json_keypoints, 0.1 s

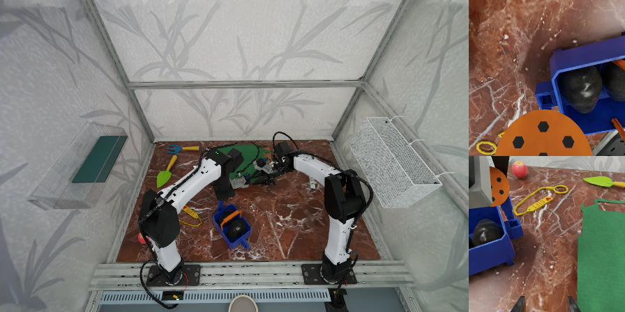R 347 -22 147, -17 89 -43, 98 18 0, 32. L 255 107 159, 0 -1 -100, -93 -38 1, 15. Camera -133 63 882, 65 0 -76, -1 -100 -1
{"right": {"points": [366.6, -128.9, 199.0, 321.0, -27.2, 147.4, 372.3, -17.6, 147.3]}, "left": {"points": [255.4, 108.2, 279.1, 239.0, 100.5, 159.2, 271.1, 113.6, 159.0]}}

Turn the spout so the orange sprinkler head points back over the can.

{"right": {"points": [366.7, -128.9, 199.0, 320.6, -27.3, 147.4, 372.8, -17.5, 147.3]}, "left": {"points": [247.6, 110.3, 279.1, 238.0, 108.9, 159.1, 257.9, 111.4, 159.1]}}
